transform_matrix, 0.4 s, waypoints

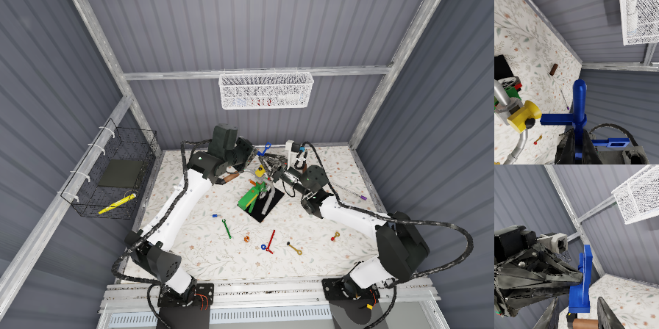R 365 7 350, 58 78 24, 78 -44 -45, 36. L 381 38 363, 61 -61 -50, 25 -45 86, 8. Camera -118 74 898, 64 -1 -77, -3 -100 -1
right matrix: 0.246 0.777 0.579 0.365 -0.450 -0.437 0.779 0.007 0.858 -0.452 0.242 0.350; gripper: 0.036
left matrix: 0.751 0.251 0.611 0.381 0.650 -0.450 -0.613 0.038 0.121 0.857 -0.501 0.363; gripper: 0.008

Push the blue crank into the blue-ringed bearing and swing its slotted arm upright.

right matrix: 0.247 0.777 0.579 0.366 -0.450 -0.438 0.779 0.007 0.858 -0.453 0.241 0.350; gripper: 0.000
left matrix: 0.751 0.251 0.611 0.381 0.649 -0.449 -0.614 0.038 0.121 0.857 -0.500 0.363; gripper: 0.000
